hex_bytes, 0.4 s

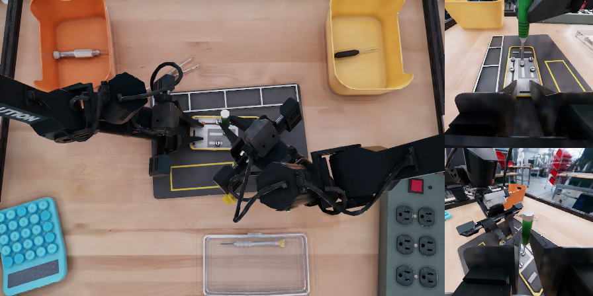R 7 606 161, -67 39 63, 69 0 73, 14. L -54 684 165, 83 56 -2, -2 0 -100, 21. Camera 699, -1 98 19, 100 1 0

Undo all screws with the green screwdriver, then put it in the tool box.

80F7F97FD79B81E819FFF7FF8067FA800800800BE4
